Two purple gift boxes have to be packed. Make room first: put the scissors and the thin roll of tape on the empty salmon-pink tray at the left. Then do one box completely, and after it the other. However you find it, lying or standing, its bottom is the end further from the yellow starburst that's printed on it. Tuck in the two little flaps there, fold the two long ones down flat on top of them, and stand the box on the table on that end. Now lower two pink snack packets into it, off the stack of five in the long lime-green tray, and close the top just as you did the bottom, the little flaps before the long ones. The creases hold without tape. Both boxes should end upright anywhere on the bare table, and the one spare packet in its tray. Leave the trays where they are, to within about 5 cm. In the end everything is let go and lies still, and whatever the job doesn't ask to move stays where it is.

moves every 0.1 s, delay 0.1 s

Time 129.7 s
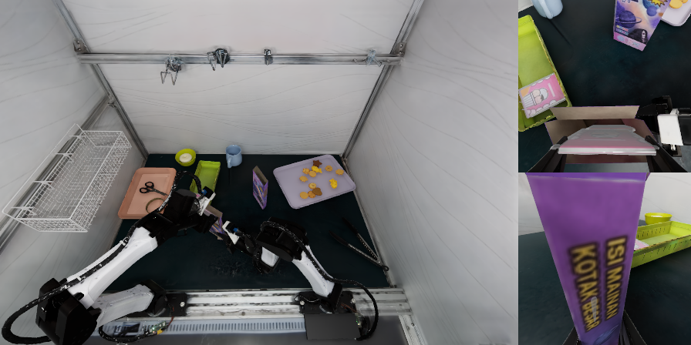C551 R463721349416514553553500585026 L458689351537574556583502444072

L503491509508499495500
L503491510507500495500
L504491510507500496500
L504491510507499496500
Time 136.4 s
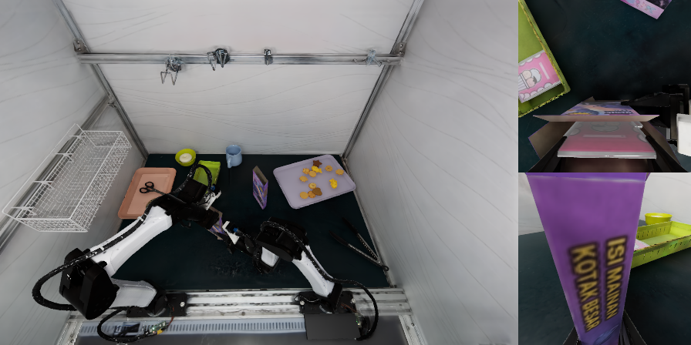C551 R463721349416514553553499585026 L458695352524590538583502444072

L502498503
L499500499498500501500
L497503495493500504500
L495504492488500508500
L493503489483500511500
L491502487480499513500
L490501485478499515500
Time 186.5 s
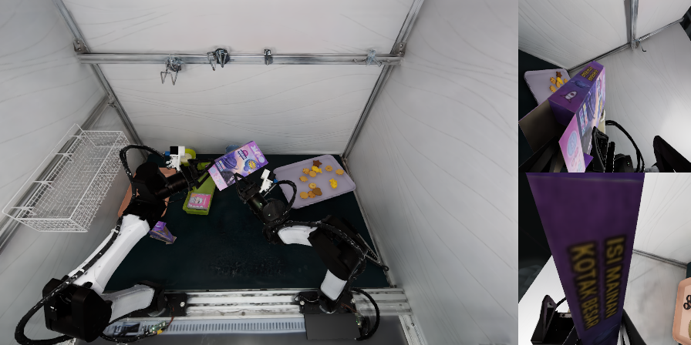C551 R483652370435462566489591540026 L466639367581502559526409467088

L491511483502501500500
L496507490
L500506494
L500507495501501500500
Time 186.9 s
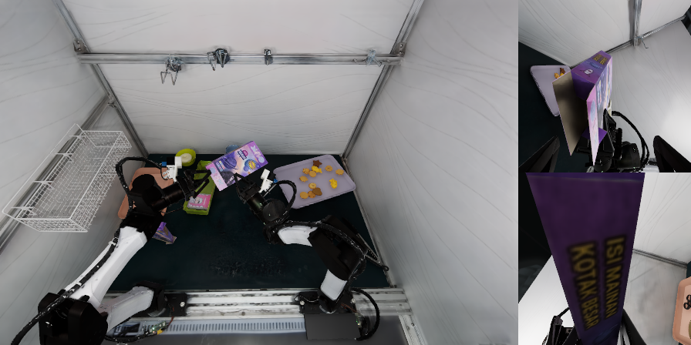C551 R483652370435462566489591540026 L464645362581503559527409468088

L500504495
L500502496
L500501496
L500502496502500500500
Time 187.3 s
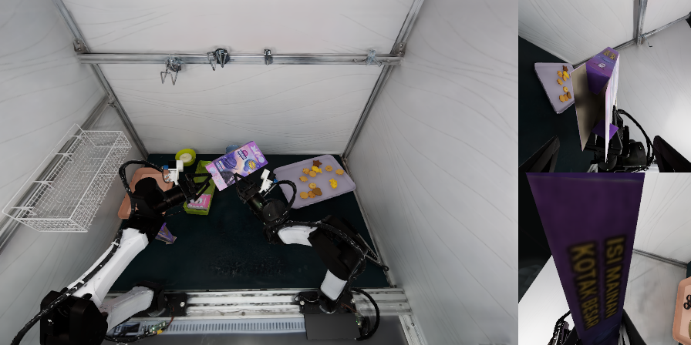C551 R483652370435462566489591540026 L464649362581504559527409469088

L501501496
L501498496
L500495497
L499493497
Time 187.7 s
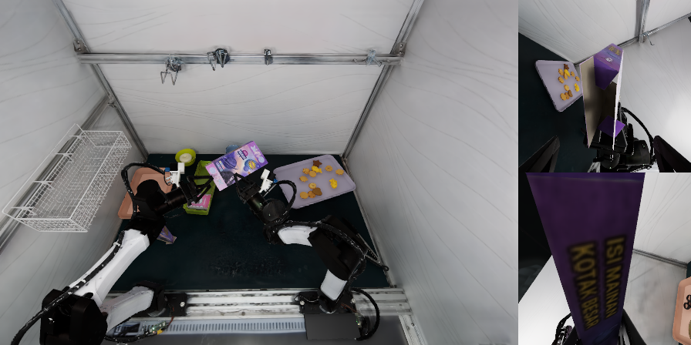C551 R483652370435462566488591540026 L464651362581504558527409469088

L499494497
L499494497
L499494497
L499495497
L499497498
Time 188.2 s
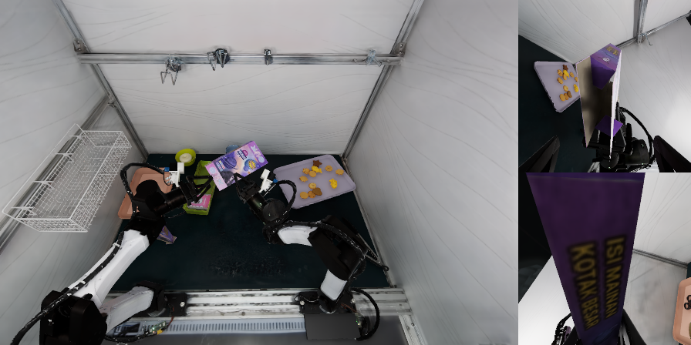C551 R482652370435462566488591541026 L464650361581503559527409468088

hold
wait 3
L500500506500499499500
L501500511501498498500
L507499520
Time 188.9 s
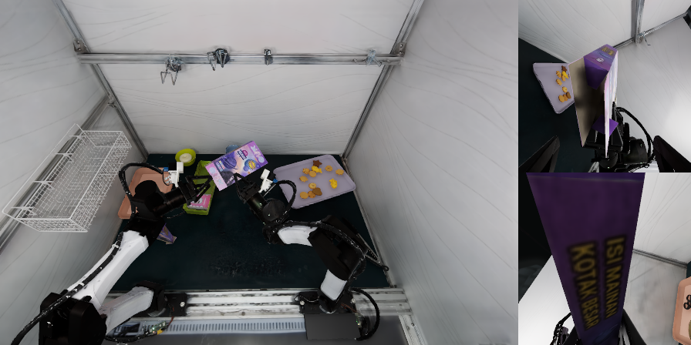C551 R482652370435462566489591540026 L464648361581502559526410466088

L512500527498498499500
L517499523497499499500
L517492517498499499500
L511484505499500499500
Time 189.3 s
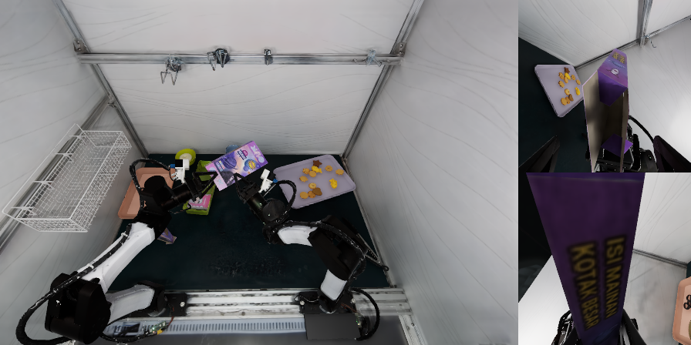C551 R482652370435462566489591540026 L468651367580504559527409469088

L505481498
L501481495
L500481492497499500500
L501477492
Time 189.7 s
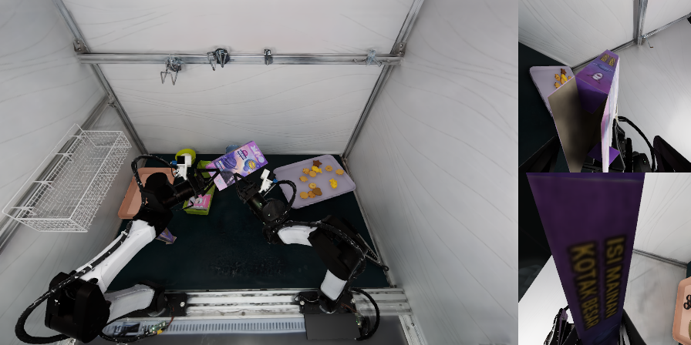C551 R482652370435462566489591540026 L470647367581503559527409468088

L502475493499499499500
L505480498
L508485503499499499500
L514489507
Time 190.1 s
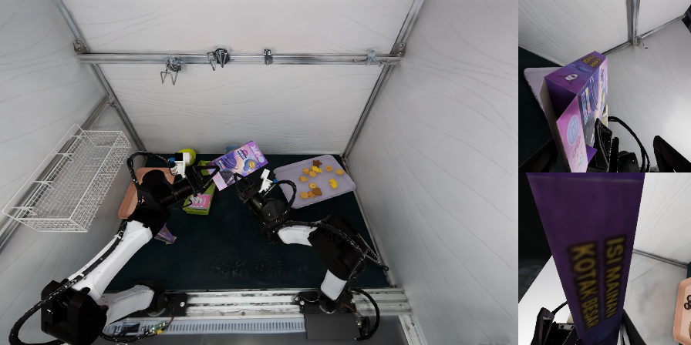C551 R482651370435462566488591541026 L471641365580502560527410467088

L518492510498501499500
L515497510
L508498508
R498500498 L504498504
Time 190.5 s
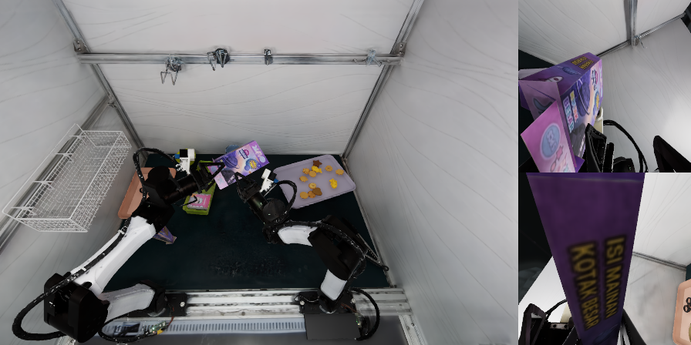C551 R483652371437462568489591540026 L475639366581502559527410466088

R497499497 L504497503
R497499497 L495499493499502499500
R497500497 L485501484499504499500
R497499497 L475503482502503498500
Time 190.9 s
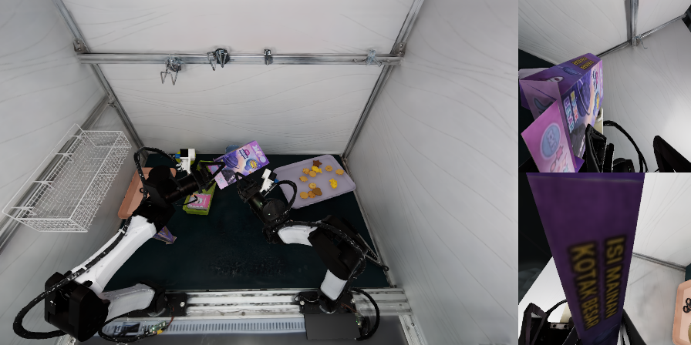C551 R483652371437462568489591540026 L475639366581502559527410467088

R498499498 L468506481505503498500
L476518494505502498500
R503500503 L487528507504502499500
R503500503 L496532513503502499500
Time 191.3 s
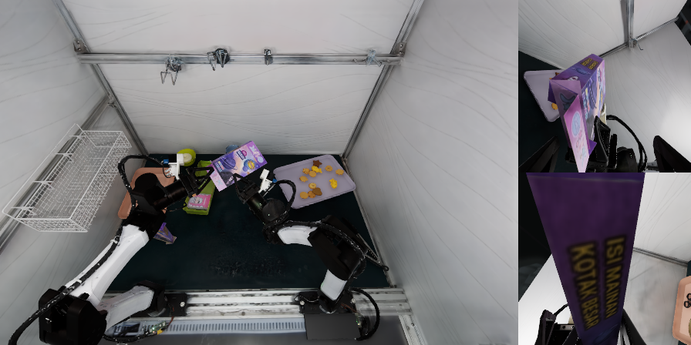C551 R482652370434462565488591540026 L466642363580499560526410464088

R503499503 L497532515501502500500
R503500503 L495529512500501500500
R503499502 L493524509
R502500502 L492524508
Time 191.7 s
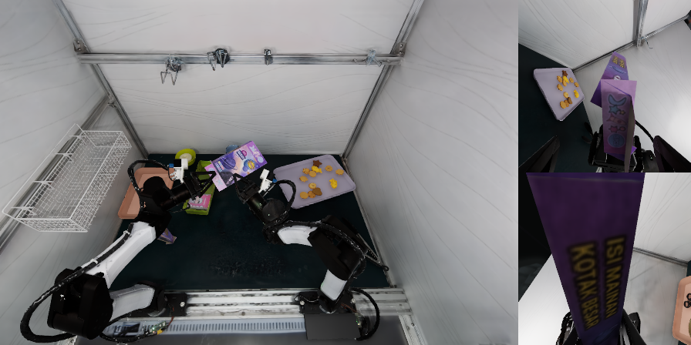C551 R482652370434462565488591540026 L466653368581500559526410465088

R502500502 L493524508500500500500
R502500501 L494522508499500500500
L500516509498499500500
R501498499 L504513511
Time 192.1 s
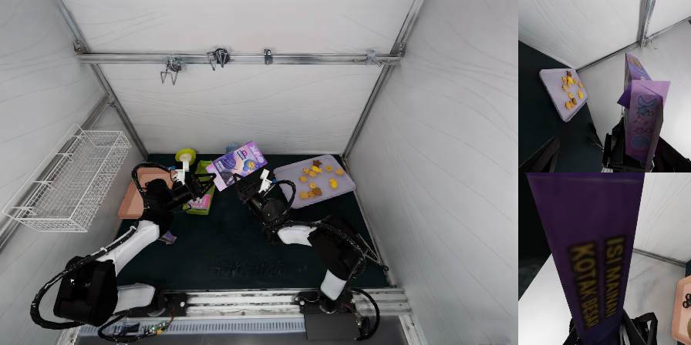C551 R482652370435463566489591540026 L465659371580500559526410466088

R501498499 L512509512
R501498499 L518503512498501500500
R500498499 L514497509
R499498498 L506495506
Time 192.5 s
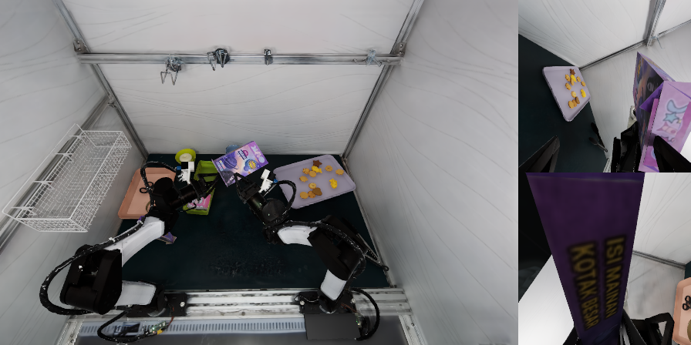C551 R483652371436463568489591540026 L468663375581503559526409468088

R496500496 L492500493500501500500
R495500495 L483504483498503500500
R495501496 L474506474496502500500
R497501497 L469506467493501500500
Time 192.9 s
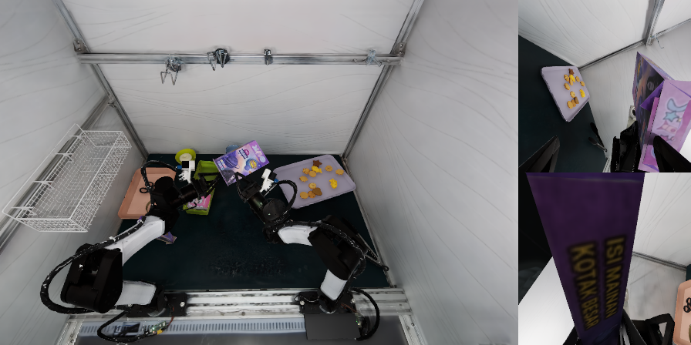C551 R483651371436462567489591541026 L467662374581503559526409468088

L478491462493499501500
R502501502 L489478458493499501500
R502501502 L502463458497501500500
R502501502 L509455462501502500500
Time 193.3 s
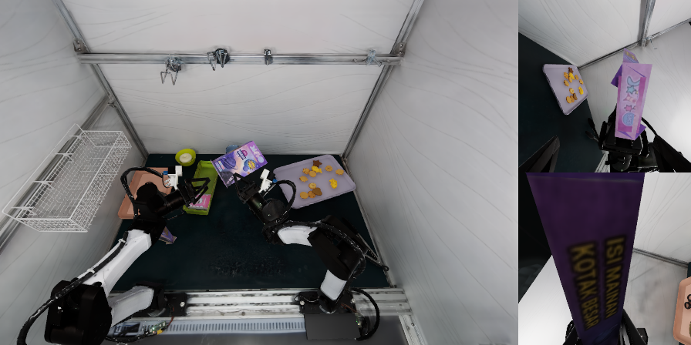C551 R482651370435462566488591541026 L460655362580502560526409468088

R502501502 L509471478
R502500502 L503491491497499500500
R502500502 L498509501494498501500
R502501502 L498512502494498501500
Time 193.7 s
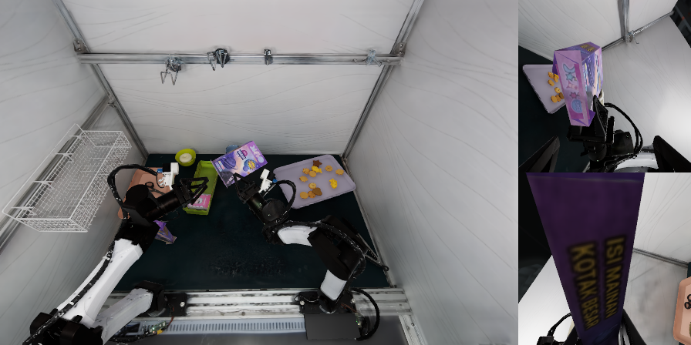C551 R482652370435462566488591541026 L463643355581498558525410463088

R501500501 L499509501495499501500
R501500501 L499508501496499501500
L499506500
L499503500
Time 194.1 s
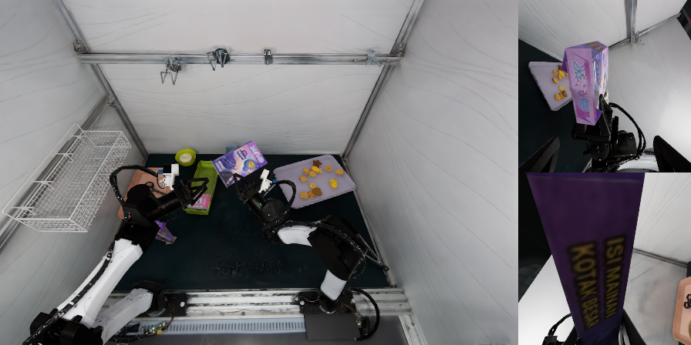C551 R482652370435462566488591540026 L463645355581501559526409467088

hold
hold
hold
hold
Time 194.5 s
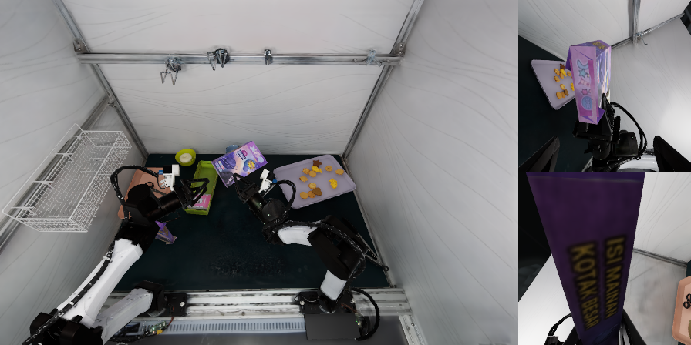C551 R482652370435463566489591540026 L463645355581502559526409468088

R498502497502500498500 L499506495499502503500
R496505494504499496500 L497513490497504506500
R493514491507499490500 L496518484499506511495
R491522489510500485500 L496518481502507516495
R487532485513500480500 L497515481507508520490
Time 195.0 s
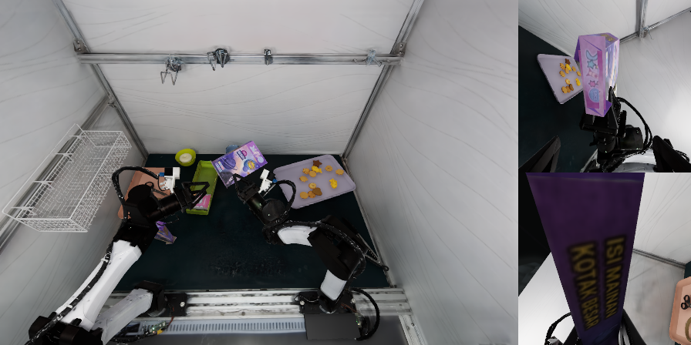C551 R482653370434463565492590543026 L462649353582509557531410470085

R483539482515499477500 L498511483510509522491
R482542480516499475500 L499507486513510523490
R483541480517499475500 L500506488515510524493
R485538479518499475500 L501505490516511524490
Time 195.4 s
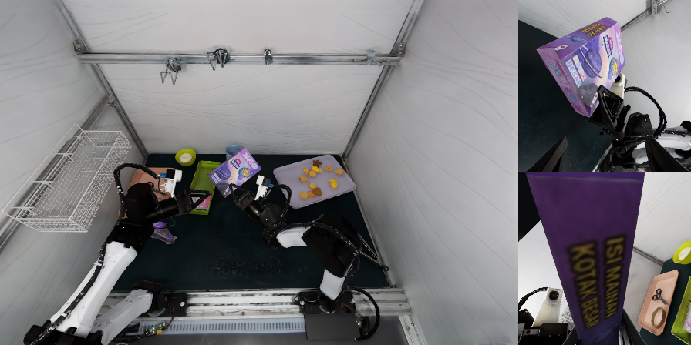C551 R478663366427471562511585552026 L462652349582521553546420461072

R485538479518499476500 L502506492516511524492
R486539479518499476500 L502507495515511525490
R486540480518499476500 L502507496515511525494
R487541481519499475500 L501506497516511525491
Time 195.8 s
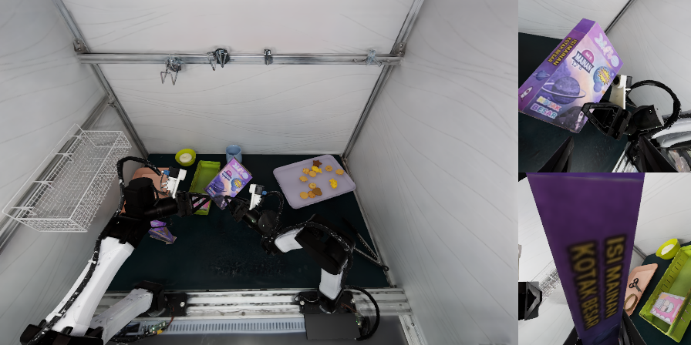C551 R473674361421481558529572563026 L462653347581532549557439445060

R488540481519499476500 L499507498516511524494
R488541482519498476500 L499507498515511524490
R489542482518498476500 L498506499515512524493
R490542484518499476500 L498506500515512525491
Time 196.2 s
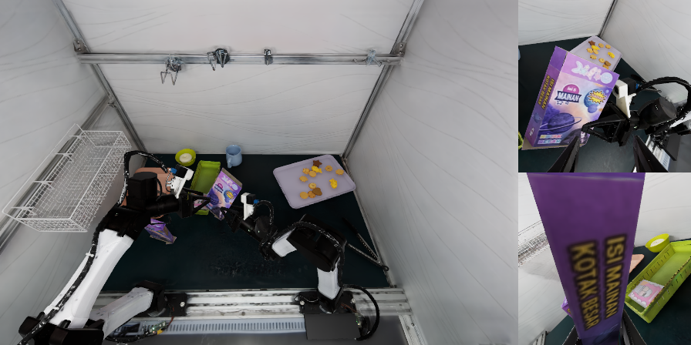C551 R469686356417491555543553573026 L462653347578542547562462432048

R491543485518499475500 L497507501515513525494
R492545487518499475500 L496508502514513525490
R493547490518500474500 L495509502513513525493
R494546493517500476500 L495510503512514525491
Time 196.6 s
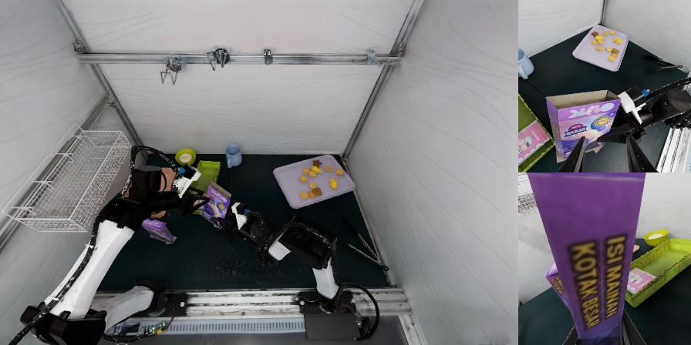C551 R466696352415501552550530581026 L461654348572553545560487421037

R494542494516500478500 L496511504511514525494
R495534497514500483500 L496513505510515525490
R495527498512500488500 L495515504509515525493
R495522499509500493500 L494516504508516525490
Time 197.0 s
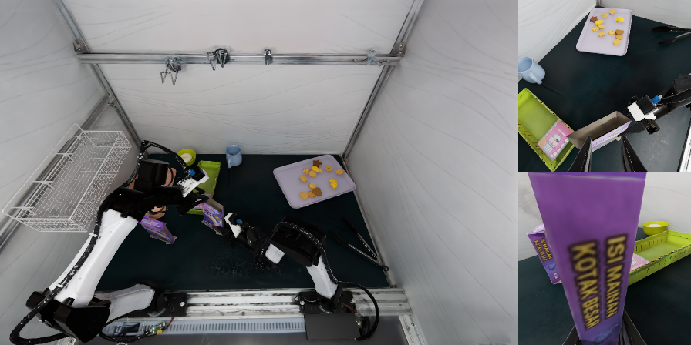C551 R464709350415512552553509584026 L461656350564564543549509413025

R496519499507500497500 L494517504508516525494
R497516499506500500500 L494518504506517524490
R498514500505500501500 L494520504505517524493
R498515499504500501500 L493521504503518524493
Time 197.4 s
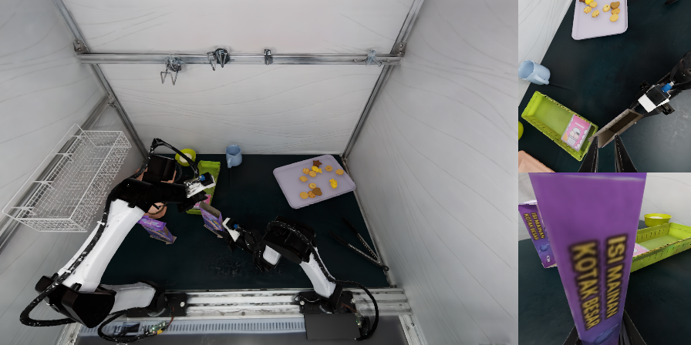C551 R463717349416516552553502585026 L459661352554575539532525409013

R498517499503500501500 L493522503502519524500
R499512499 L492522501501519524500
R499507499 L491523499500519524500
R501506498 L491522498499520523495
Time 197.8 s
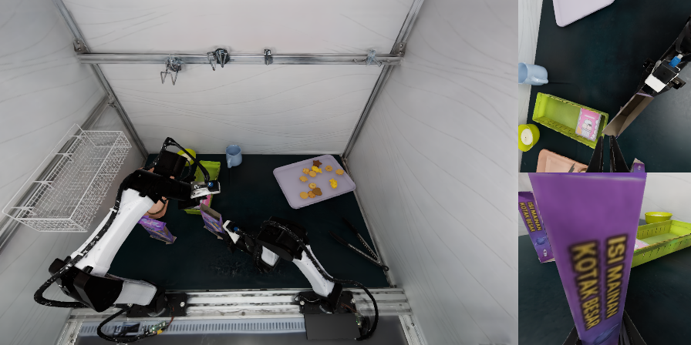C551 R463721350416514552553501585026 L458667355542584533509533406006

R501506498 L490522498498520523495
R501506498 L490523497496520522500
R501506498 L490524496495521522500
R500505498 L491523495494520521500
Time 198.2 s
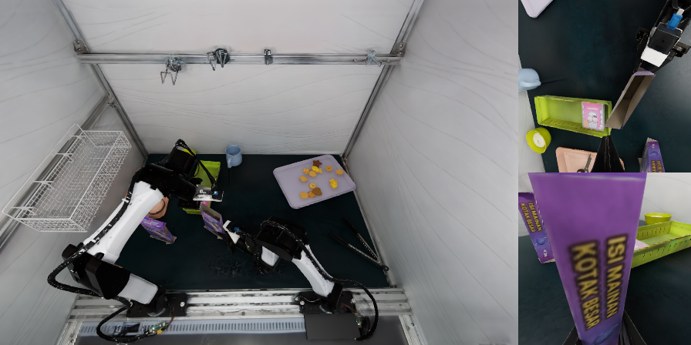C551 R463721350416513553553500585026 L455673355528592527485532406000

R500505498 L492521494494519519505
R500505498 L493517494494516515500
R500505498 L494514494494514513500
R500505499 L495512494494512511500
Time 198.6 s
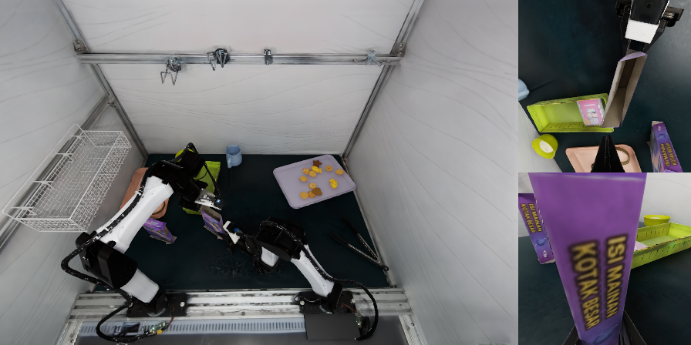C551 R463721350416512553554500584026 L453679356516597520465525410000

R500505499 L496512494494511510500
R500505499 L497512493494510508500
R500505499 L499511494494509507500
R500505499 L501510494494509506500
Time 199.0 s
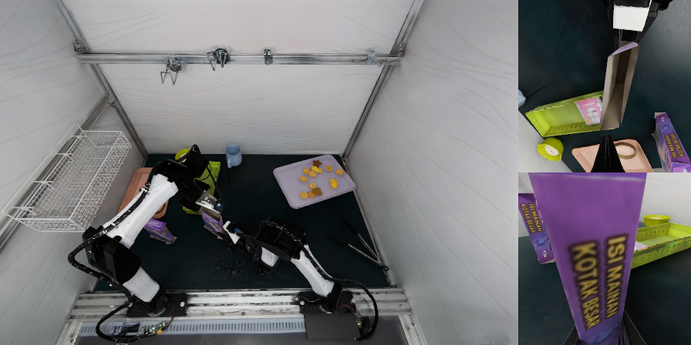C551 R463721350416512553554500584026 L453681356511598517454520413000

R500505499 L501509494494507505500
R501505499 L500507494495504503500
R501505499 L499504494495502502500
R501505499 L499503494495502502500
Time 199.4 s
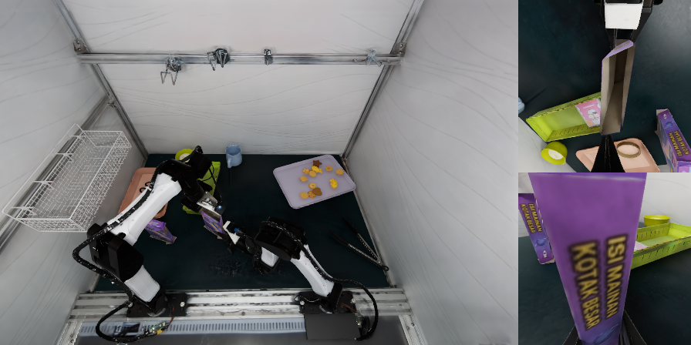C551 R463721350416512553554500584026 L453683356508598515449517416000

R501505499 L499503494495501502500
R501505499 L499504494495501502500
R501504499 L499505494496501501500
R501505500 L499503495497501501500
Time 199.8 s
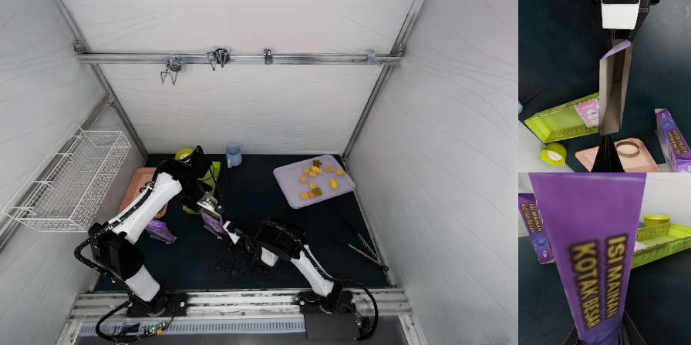C551 R463721350416512553554500584026 L453683356507599513448515416000

R501505499 L500501496
R501504499 L501501497
R501504499 L501501499
R501504499
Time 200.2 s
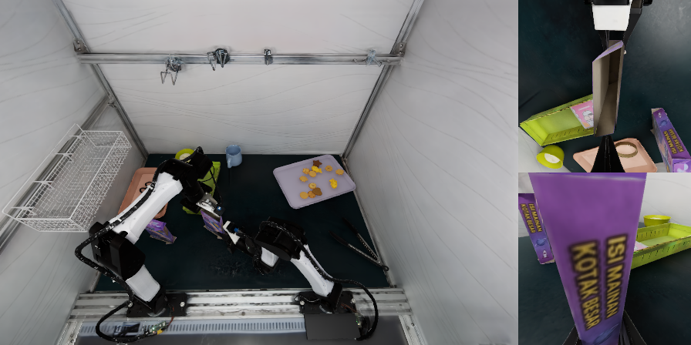C551 R463721350416512553554500584026 L453683354506599511448513416000

R501504499
R501504499
R501503499 L505503501502500499500
R501502499 L510506502504501500500
R501502499 L513510500504502500500
L514511499505501500500
L509510501505499500500
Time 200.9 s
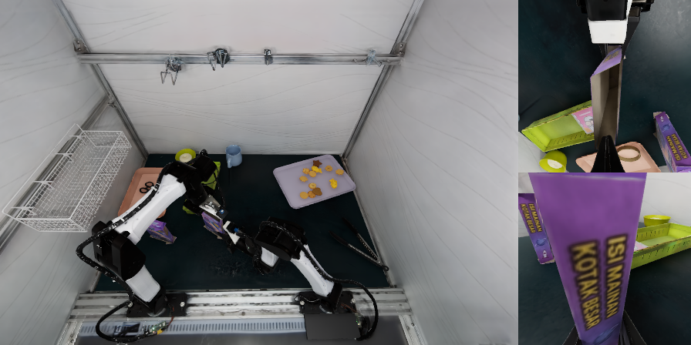C551 R463721350416512553554500584026 L456686353506599511444513418000

L506509502505498500500
L503507503505498499500
L501506503504498499500
L499505501504498499500
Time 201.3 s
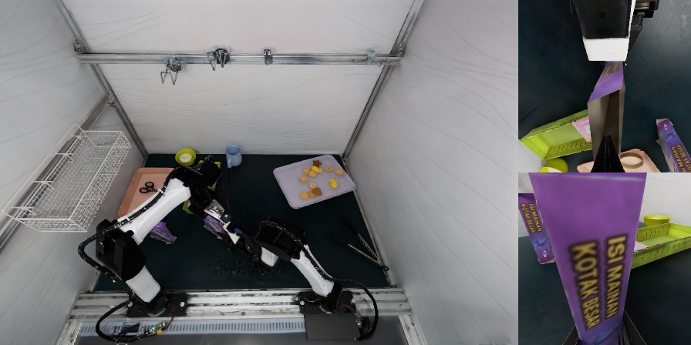C551 R463721350416512553554500584026 L458691352506599511443512419000

L498504499504498499500
L495501494504498499500
L493496492504498499500
L492492492504498499500
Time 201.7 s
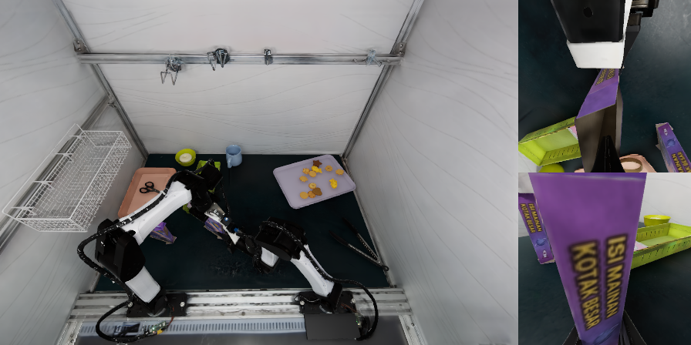C551 R463721350416512553554500584026 L457695351505599510443511418000

L492492492504498499500
L496494498504497500500
L500496504503498500500
L503496509503498500500
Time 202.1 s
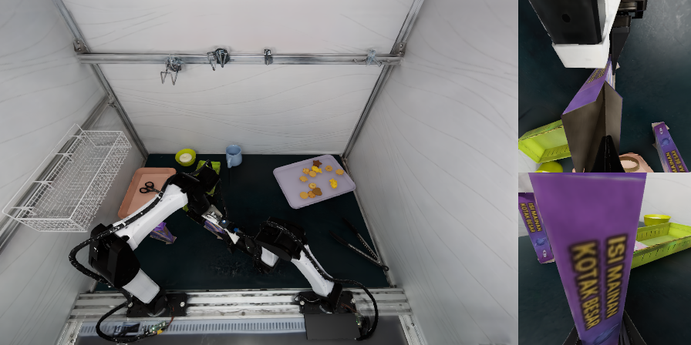C551 R463721350416512553554500584026 L456694349506599511443512419000

L505495513503498500500
L507496515503498500500
L507498515502498500500
L506498513
